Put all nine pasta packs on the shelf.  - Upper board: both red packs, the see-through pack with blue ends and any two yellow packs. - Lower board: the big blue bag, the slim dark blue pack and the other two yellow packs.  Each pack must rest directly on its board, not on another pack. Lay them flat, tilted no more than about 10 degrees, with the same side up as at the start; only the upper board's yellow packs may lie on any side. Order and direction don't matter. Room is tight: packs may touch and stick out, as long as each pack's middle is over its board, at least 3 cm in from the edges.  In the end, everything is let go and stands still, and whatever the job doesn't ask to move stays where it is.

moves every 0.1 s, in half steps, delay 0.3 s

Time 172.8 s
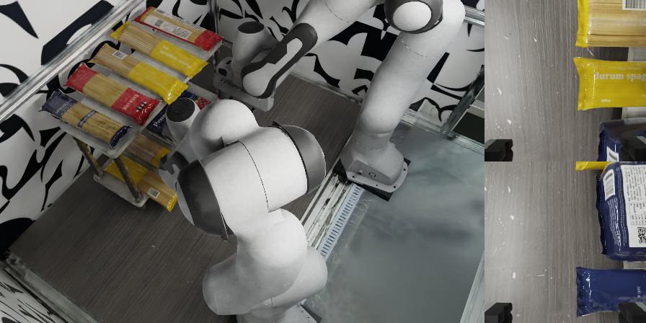C557 R497746461489599488415496552076e587622436 L467747413506598519415495552077e503623324

hold
hold
hold
hold
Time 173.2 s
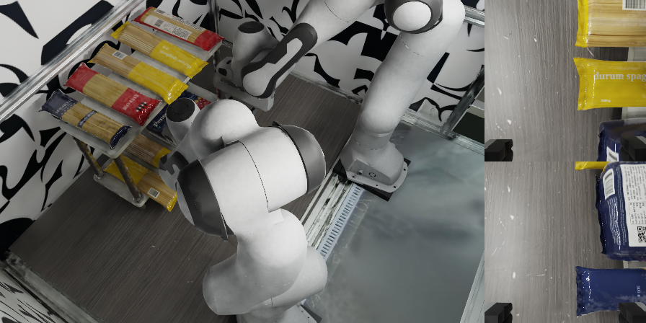C557 R497746461489599488415496552076e587622436 L467747413506598519415495552077e503623324

hold
hold
hold
hold
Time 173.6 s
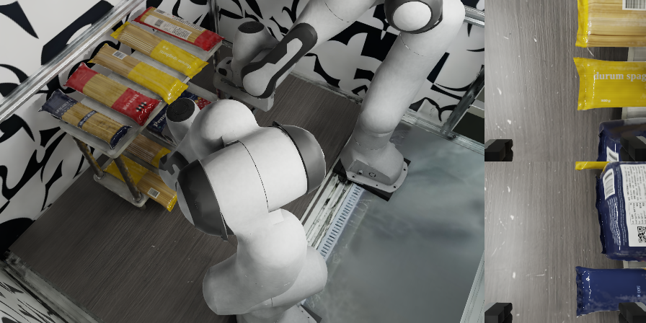C557 R497746461489599488415496552076e587622436 L467747413506598519415495552077e503623324

hold
hold
hold
hold
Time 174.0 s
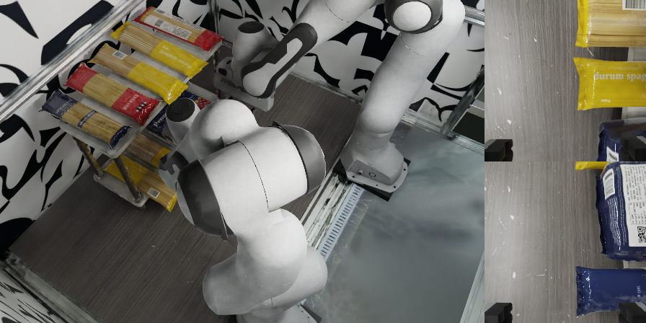C557 R497746461489599488415496552076e587622436 L467747413506598519415495552077e503623324

done
